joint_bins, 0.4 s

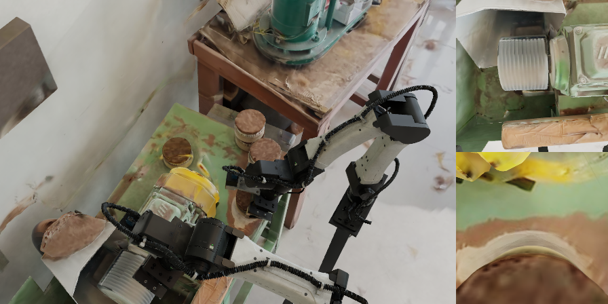R joints 41 80 35 -19 9 16, 240 -51 37, 43 17 -89, 39 -92 1, 84. L joints 14 76 98 -84 6 12, 273 273 316, 49 0 -87, 1 -100 0, 94. Camera -35 513 1334, 27 -44 -86, -85 -52 0

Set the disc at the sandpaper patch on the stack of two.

119 109 180 60 124 119 214 128 128 128 128 128 128 255
